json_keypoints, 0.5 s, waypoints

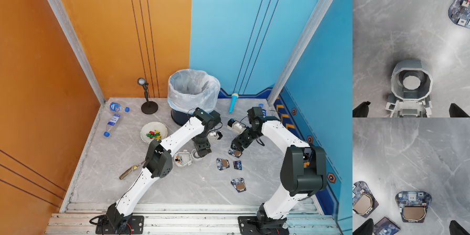R 360 -254 85, 20 25 -95, 71 -70 -4, 83. L 332 -52 75, -1 -1 -100, -95 -31 1, 88. Camera -123 51 882, 63 1 -77, 1 -100 -1
{"right": {"points": [335.5, -284.4, 198.8, 323.0, -217.3, 87.4, 396.4, -290.3, 83.3]}, "left": {"points": [332.5, -51.7, 194.9, 280.3, -69.3, 75.3, 383.4, -35.6, 74.6]}}

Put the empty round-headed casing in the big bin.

{"right": {"points": [336.2, -288.5, 211.2, 327.7, -223.9, 97.9, 401.0, -296.7, 98.0]}, "left": {"points": [335.5, -53.5, 188.8, 281.8, -68.9, 69.4, 385.5, -34.3, 68.3]}}
